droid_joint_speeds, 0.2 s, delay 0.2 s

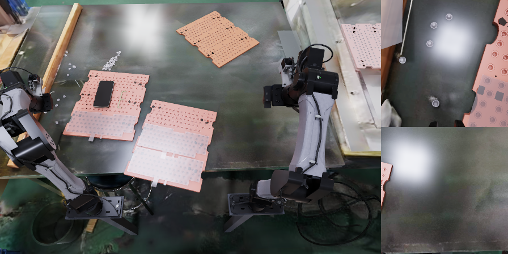R joints -13 76 99 -85 -5 -12, 273 -358 307, 47 -1 -88, -1 -100 0, 92. L joints 34 106 85 -41 11 20, 395 539 125, 48 10 -87, 20 -98 -1, 15. Camera -194 -45 932, 51 -2 -86, -2 -100 1

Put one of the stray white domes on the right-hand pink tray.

[0.00, 0.00, 0.00, 0.00, 0.00, 0.00, 0.00, 0.19, 0.13, 0.01, 0.17, 0.11, 0.06, 0.85]
